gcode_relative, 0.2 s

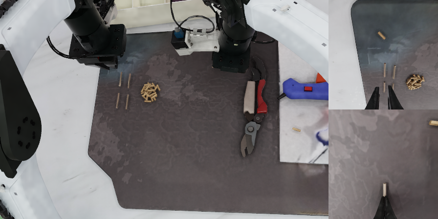R 410 43 19, 3 20 -98, 100 -9 1, 2. L 394 273 65, 0 -1 -100, 0 -100 1, 13. Camera 10 11 719, 39 20 -90, 7 -98 -18

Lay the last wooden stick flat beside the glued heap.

T1 G91 G1 X-4.6 Y-4.5 Z27.3 A0.4 B-0.5 C-1.3 S0.0
T2 G91 G1 X-8.7 Y-15.7 Z4.7 A-5.2 B0.2 C0.0 S12.4
